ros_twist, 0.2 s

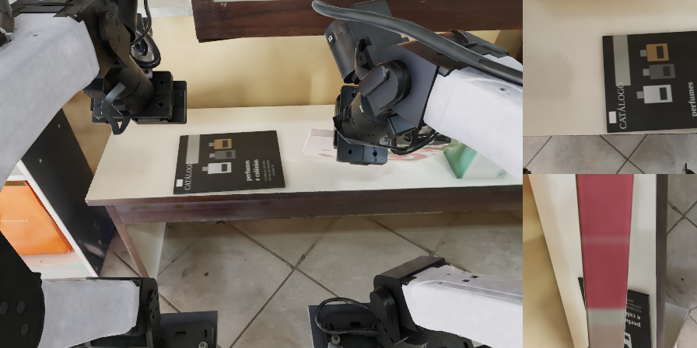R 240 -138 185, 60 -6 -80, -79 12 -60, 11. L 290 167 206, 58 -2 -81, -3 -100 -1, 85. Camera -176 14 550, 69 -3 -72, -5 -100 -1

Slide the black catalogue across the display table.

right_twist: {linear: {x: -0.053, y: -0.130, z: 0.021}, angular: {x: 0.02, y: 0.21, z: -0.28}}
right_gripper: {position: 0.000}
left_twist: {linear: {x: 0.074, y: -0.042, z: -0.088}, angular: {x: -0.04, y: -0.27, z: -0.01}}
left_gripper: {position: 0.084}
